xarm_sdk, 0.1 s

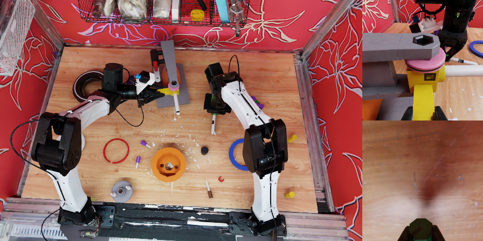R 417 -152 42, 6 1 -100, -12 -99 -1, 21. L 448 65 127, 19 -94 -27, -98 -20 0, 20. Camera 24 -38 890, 38 2 -93, 5 -100 -1
right.set_servo_cartesian([416.8, -152.0, 42.4, -179.2, -3.2, -6.7])
right.set_gripper_position(195)
left.set_servo_cartesian([448.3, 64.6, 127.4, 179.7, -74.3, -78.1])
left.set_gripper_position(180)

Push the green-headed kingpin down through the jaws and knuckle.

right.set_servo_cartesian([420.2, -145.5, 123.2, -175.0, -9.8, -6.0])
right.set_gripper_position(0)
left.set_servo_cartesian([448.1, 64.6, 127.5, 179.7, -74.4, -78.1])
left.set_gripper_position(0)
